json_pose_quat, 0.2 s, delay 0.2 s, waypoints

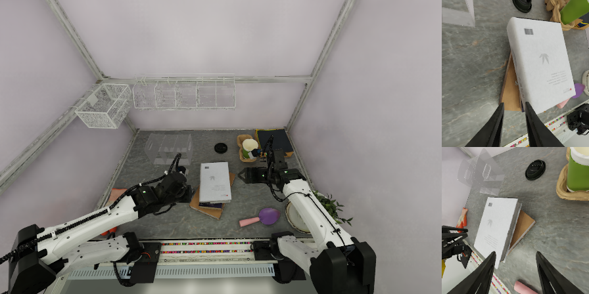R 282 -178 171, 40 58 -70, 31 -81 -50, 63. L 219 78 135, 47 -36 -81, -16 -93 33, 33. Camera -50 -64 793, 63 0 -78, -1 -100 -1
{"right": {"position": [0.282, -0.178, 0.171], "rotation": [0.294, -0.919, -0.088, -0.248], "gripper": 0.063}, "left": {"position": [0.219, 0.078, 0.135], "rotation": [0.182, 0.950, -0.036, 0.253], "gripper": 0.033}}

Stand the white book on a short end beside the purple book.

{"right": {"position": [0.228, -0.152, 0.130], "rotation": [0.357, -0.925, -0.064, -0.109], "gripper": 0.049}, "left": {"position": [0.218, 0.076, 0.136], "rotation": [0.188, 0.949, -0.036, 0.251], "gripper": 0.019}}
